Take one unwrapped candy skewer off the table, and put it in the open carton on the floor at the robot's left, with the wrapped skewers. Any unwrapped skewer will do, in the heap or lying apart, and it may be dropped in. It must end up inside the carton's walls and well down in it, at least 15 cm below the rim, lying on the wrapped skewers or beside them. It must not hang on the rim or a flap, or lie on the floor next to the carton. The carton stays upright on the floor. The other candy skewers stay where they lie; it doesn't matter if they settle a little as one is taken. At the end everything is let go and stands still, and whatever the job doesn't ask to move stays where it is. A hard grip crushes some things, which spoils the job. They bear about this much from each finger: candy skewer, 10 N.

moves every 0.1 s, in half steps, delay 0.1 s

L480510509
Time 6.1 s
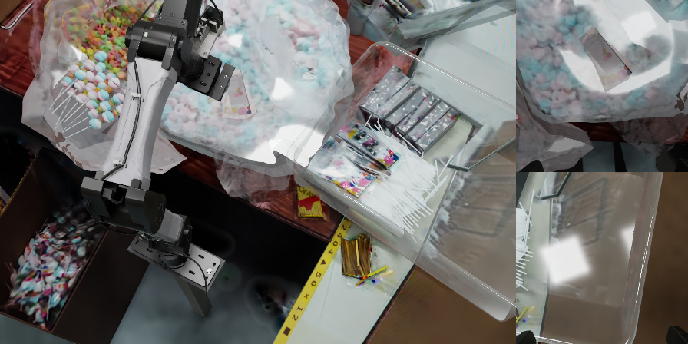C564 R633698319519588543589502455092 L476700400519588543590502457092

L459520521501502502500
L429538537
L414546548504512500500
L407554560506518499500
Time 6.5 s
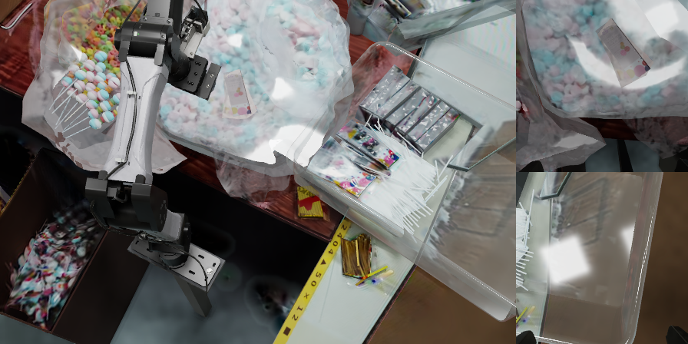C564 R633698319519588543589502455092 L466704403515589542592503462092

L404558568509522500500
L404558573511526499460
L400556574513528500460
L398554575513528500465
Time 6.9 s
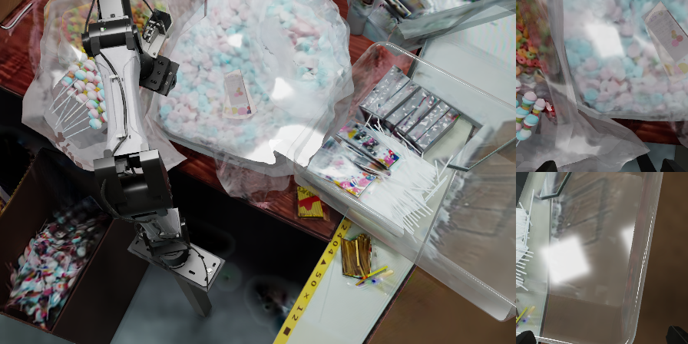C564 R633698319519588543589502455092 L447714412514590541592503461063

L398556575513526500485
L398552575513526500492
L395544579519524502500
L392534580521522503500
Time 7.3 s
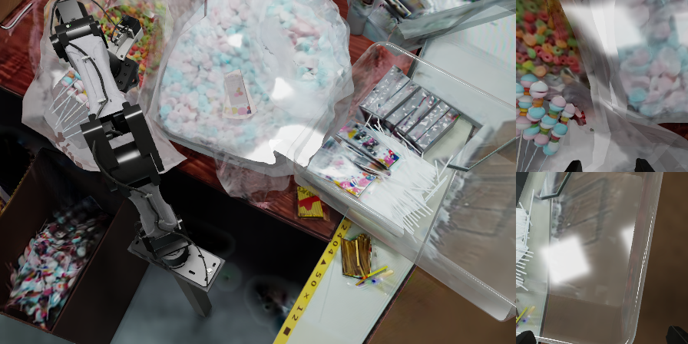C564 R633698319519588543589502455092 L427727421517590539590503456038

L389536579520522504500
L391538579517520503500
L394542575514520502500
L412538562513518500500
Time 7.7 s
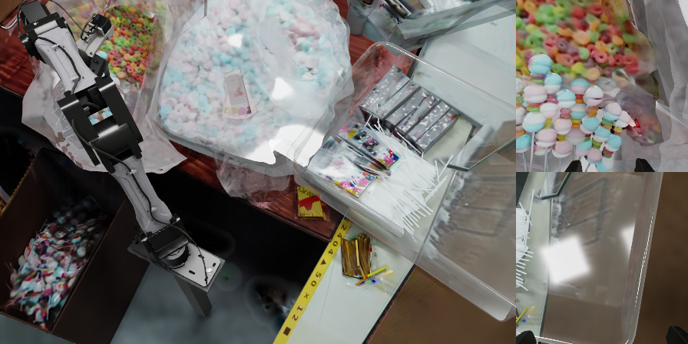C564 R633698319519588543589502455092 L407736432516589543587507452038

L426532554513516499500
L449522539509514496500
L464514532506512495500
L490508516504510494500
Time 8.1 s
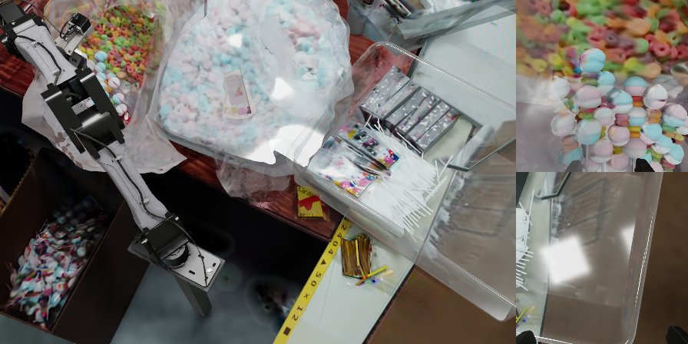C564 R633698319519588543589502455092 L392743441514587546585513449038

L508506503502510490500
L519504493499508487500
L519504493499506487500
L516504493499506487500
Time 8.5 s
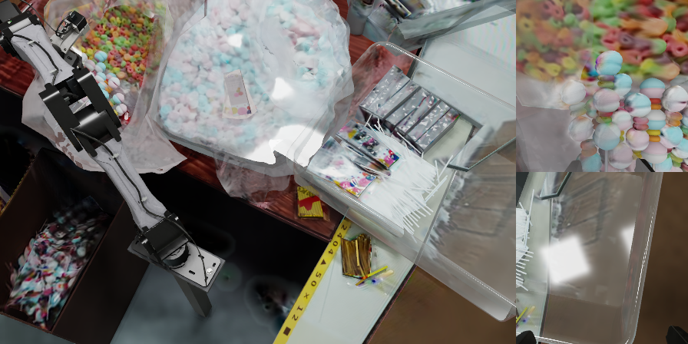C564 R633698319519588543589502455092 L390743443514587548583516447038

L516504493499504487500
L513504494498504490500
L509506496498502492500
L505504498
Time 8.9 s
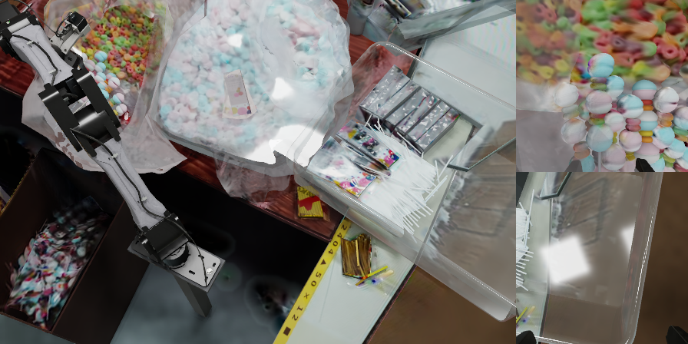C564 R633698319519588543589502455092 L391743442518586547583512446038

L504502498
hold
hold
hold
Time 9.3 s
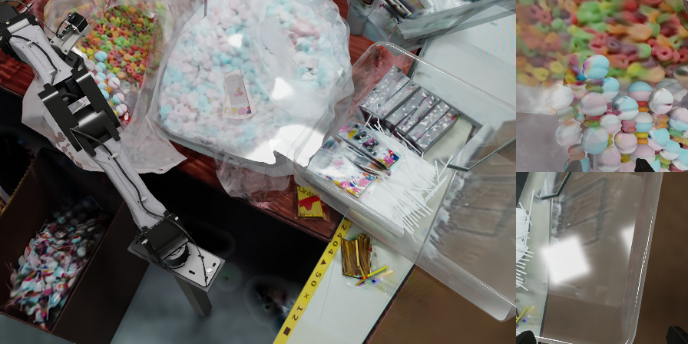C564 R633698319519588543589502455092 L392743442520586547583511445038

L497502512498498501500
L496504524497496499500
L495512537497494499500
L499520540495492498500
L510528535494492496500
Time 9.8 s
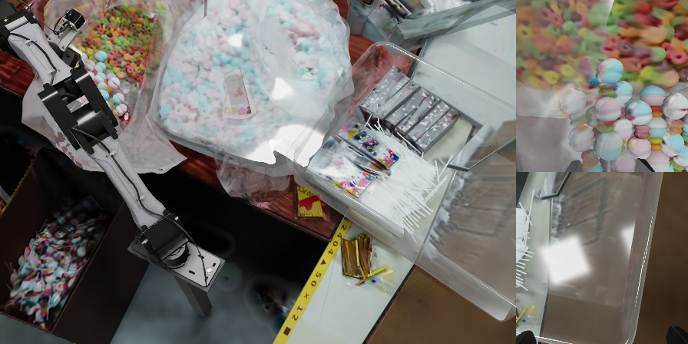C564 R633698319519588543589502455092 L389744445519586548584511446038

L518532534492492497500
L519534527493494499500
L512532525496494502500
L506528523498494505500
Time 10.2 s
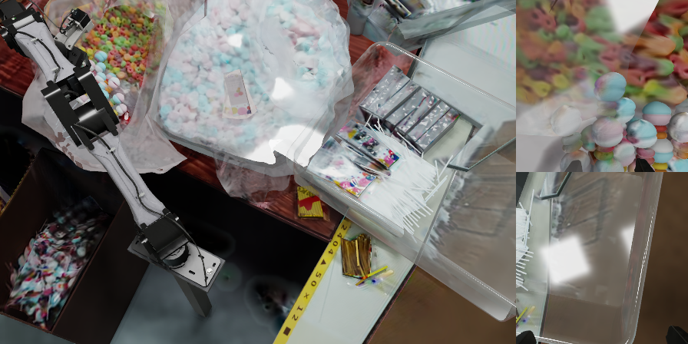C564 R633698319519588543589502455092 L392749449522586546585506447038

L503530521498494505500
L500534520499496507500
L500534520499496507500
L500532520499496507500
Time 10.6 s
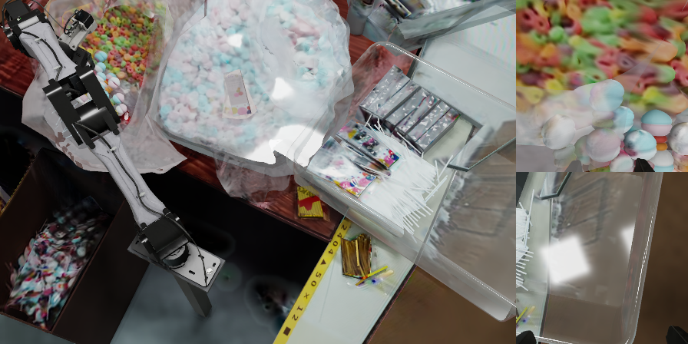C564 R633698319519588543589502455092 L393751450523586545585505447038

L499530518499496507500
L499524516499496507495
L498522514499496507495
L497518512499496507495
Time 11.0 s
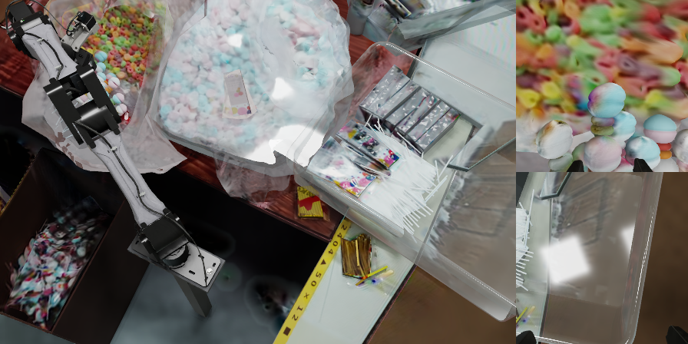C564 R633698319519588543589502455092 L394753451522586545585506448035

L497518512498496505495
L499518512498498505495
L499518512498498505495
L498512510500498504495
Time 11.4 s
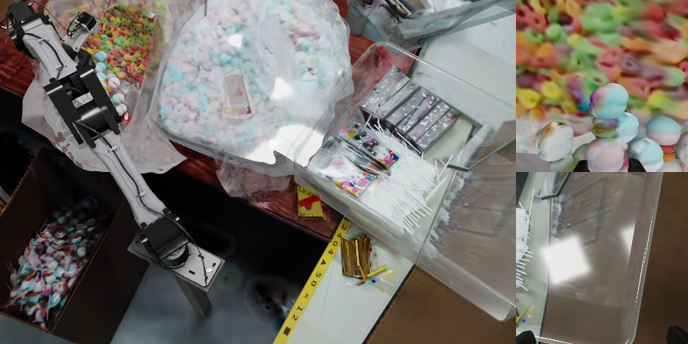C564 R633698319519588543589502455092 L393754452522586545585506448028

L499506507500498504495
L496504502501498502495
L496500500501498502495
L497498499501500502495
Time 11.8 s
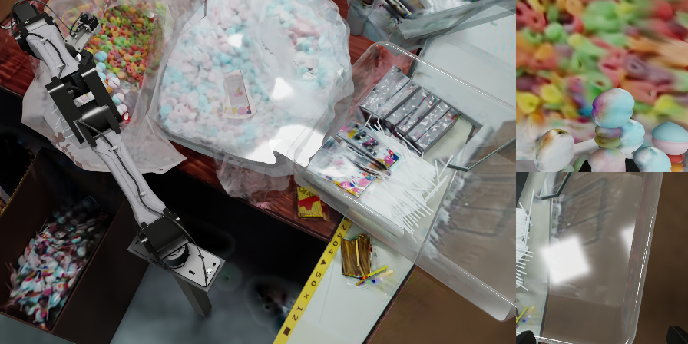C564 R633698319519588543589502455092 L393756453520587545585507449021

L497494499501500502495
L499494498
L499494498
L499494498
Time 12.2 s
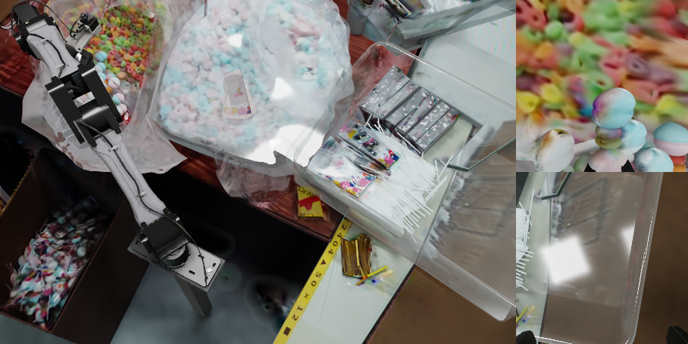C564 R633698319519588543589502455092 L393756453520587545586507449016

L499494498
L500494500
L499488498
L499482498
L496456486
L491428476
L484396455
L480372432
L486396436
L497416451
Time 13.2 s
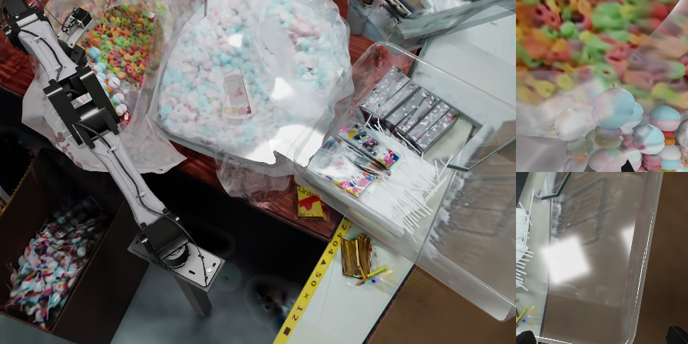C564 R633698319519588543589502455092 L390748449518588545586508450016

L512438473
L518452485504506498500
L516456491504506498500
L515454493506504499500
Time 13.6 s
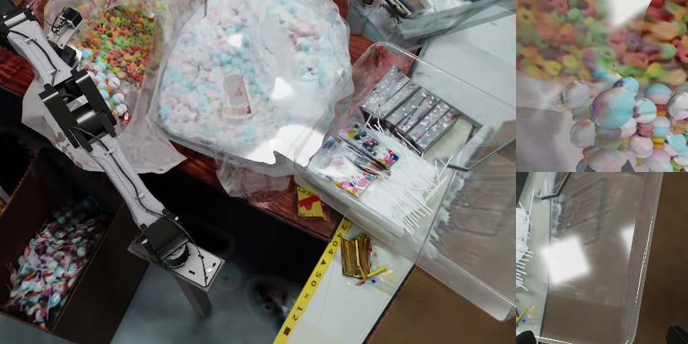C564 R633698319519588543589502455092 L388744445518588544587507451016

L511458495506504499500
L511470495505502498500
L508482498
L503494501
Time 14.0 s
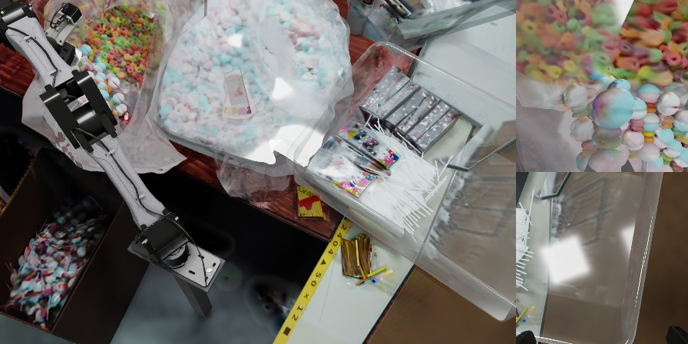C564 R633698319519588543589502455092 L390739444519587545586508449016

hold
hold
L496502502
L498504501
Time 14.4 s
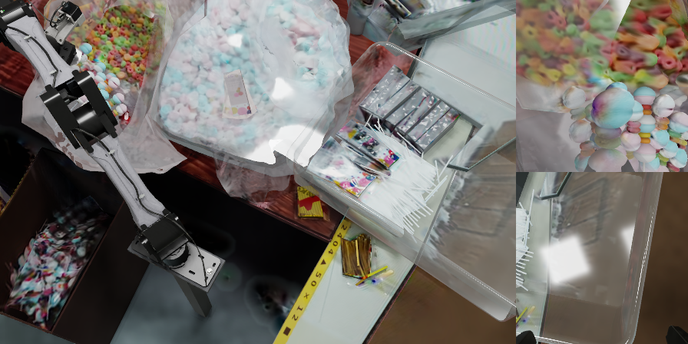C564 R633698319519588543589502455092 L390738444520587546586507449016

L499504503
L499504503
L498504501
L496504502
L498504501
L498504501
L488504475496498502500
L480504447495496502500
L468504402490494502500
L451496369489492505500
L440492354489490509500
L442500350487492510500
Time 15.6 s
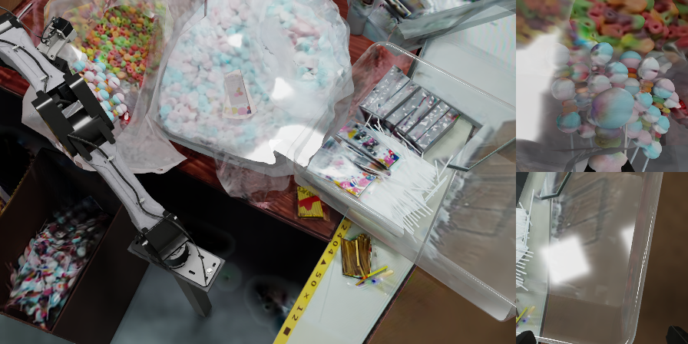C564 R633698319519588543589502455092 L386739429520588542588502453016

L450522352483494510500
L454538352480496509500
L457558353479498507500
L454570356482498508500
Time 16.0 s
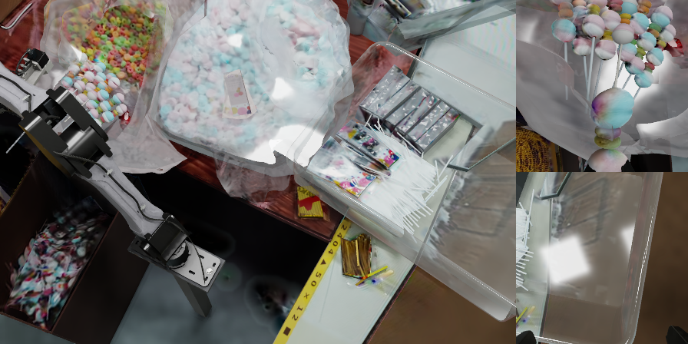C564 R633698319519588543589502455092 L378741406516591538591501459016

L454582365483500510500
L455592373483500512500
L456602386485502511500
L459610391485502511500
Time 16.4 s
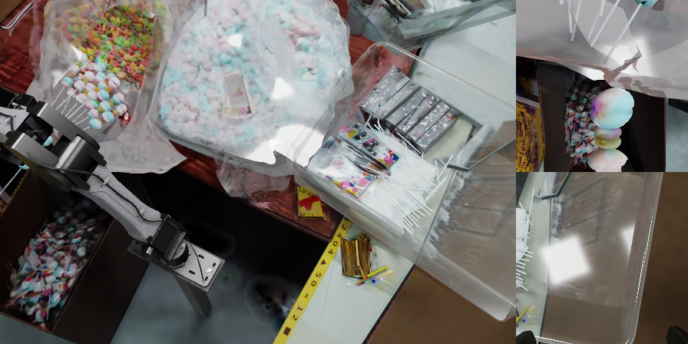C564 R633698319519588543589502455092 L372753384515593532593497464016

L461622406486502513500
L465640415486502508500
L475660430486504504500
L480674441486504502500
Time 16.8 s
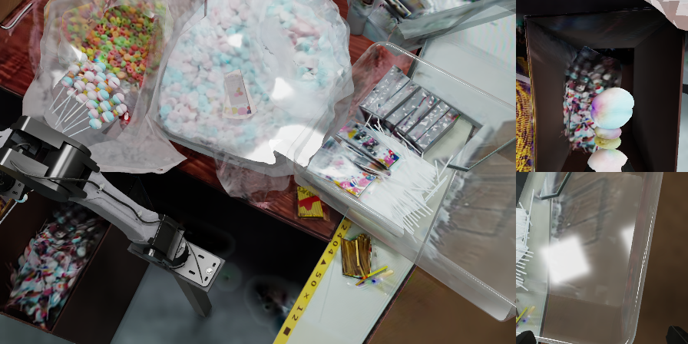C564 R633698319519588543589502455092 L367767370510595530594501466016

L489680457487504501500
L495676469487502501500
L496658477490502502500
L500642480490502502500
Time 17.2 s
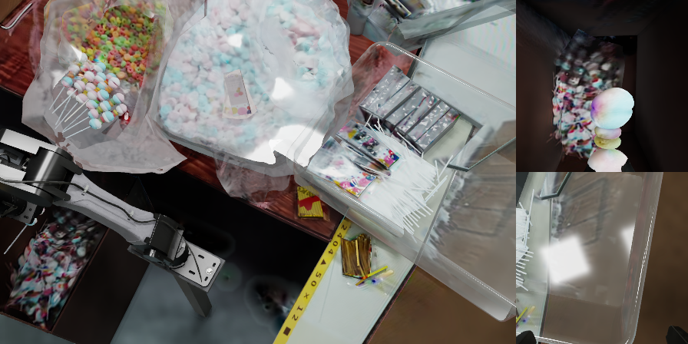C564 R633698319519588543589502455092 L365790366510596528594500466016

L505614482492502502500
L510594482491500500500
L515572480490500498534
L519558480491500495534
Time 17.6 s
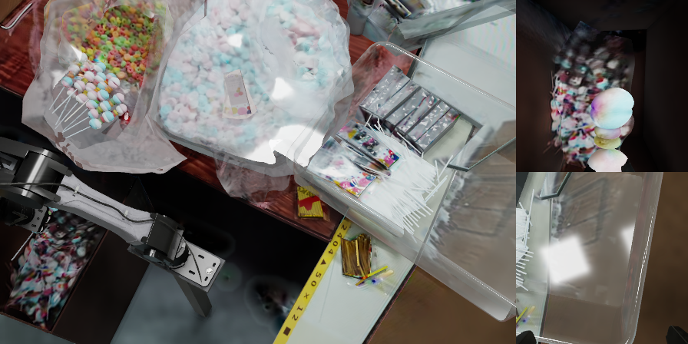C564 R633698319519588543589502455092 L362803366507596528594503466024

L525532478490500493540
L529512478490500492540
L531472477489500490531
L531432477489500490512
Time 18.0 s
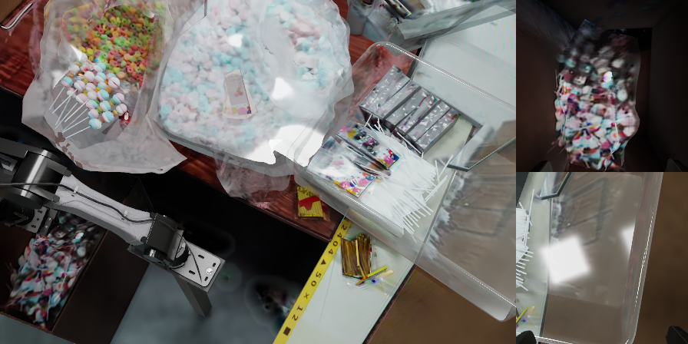C564 R633698319519588543589502455092 L361804366505596528594505466085

L531410477489500490500
L528404479490500492500
L528442479491500489500
L530480480490500487500
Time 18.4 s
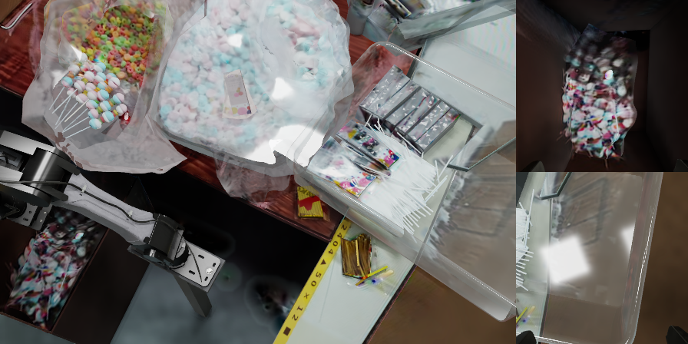C564 R633698319519588543589502455092 L361790366504596528594506466091

L532502479490500487500
L528506479491500489500
L524506480491500491500
L524506480491500491500
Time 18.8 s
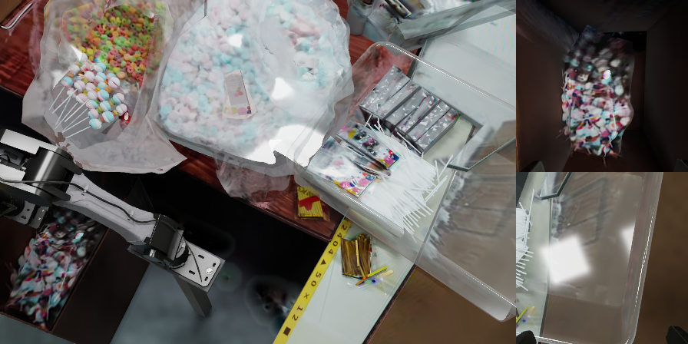C564 R633698319519588543589502455092 L362788366506596528594504466091

L520506482492500493500
L518506485493500494500
L513504490496500495500
L510504493
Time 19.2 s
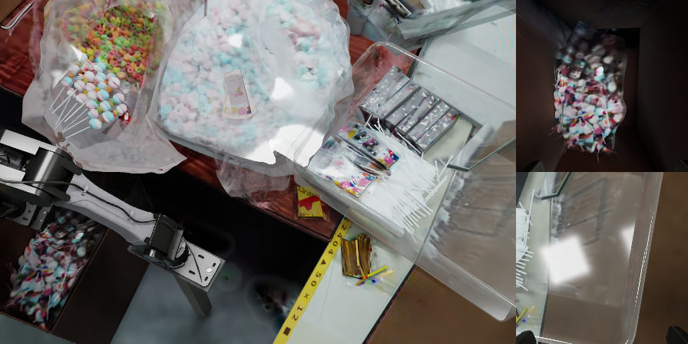C564 R633698319519588543589502455092 L364789364508597525594500466091

L505502498
hold
hold
hold
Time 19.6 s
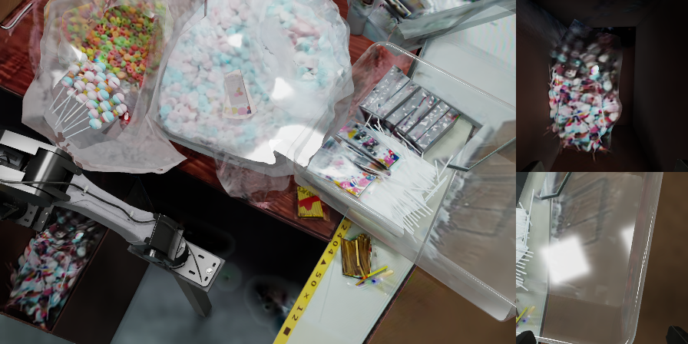C564 R633698319519588543589502455092 L365789363510597524594499466091

hold
hold
hold
hold
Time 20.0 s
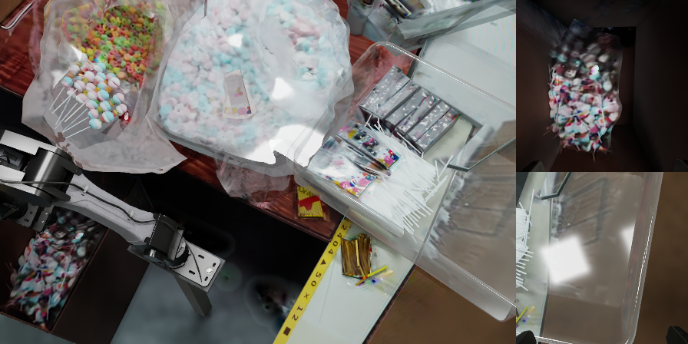C564 R633698319519588543589502455092 L365789363510597524594499466091

hold
hold
hold
hold
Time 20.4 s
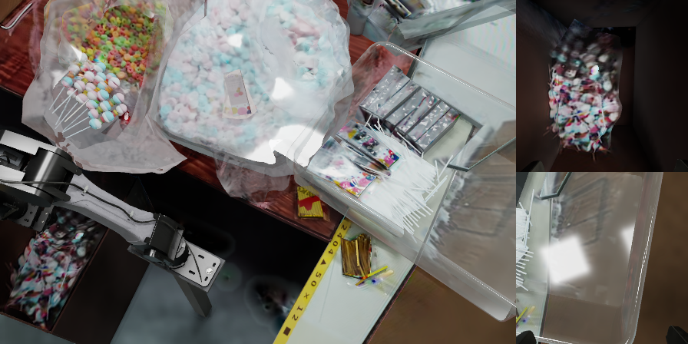C564 R633698319519588543589502455092 L365789363510597524594499466091

hold
hold
hold
hold
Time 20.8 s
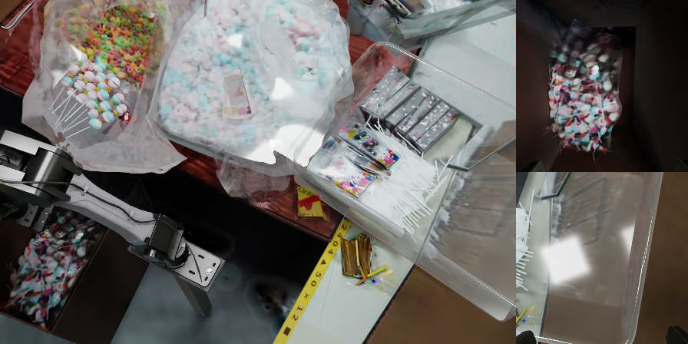C564 R633698319519588543589502455092 L365789363510597524594499466091

done
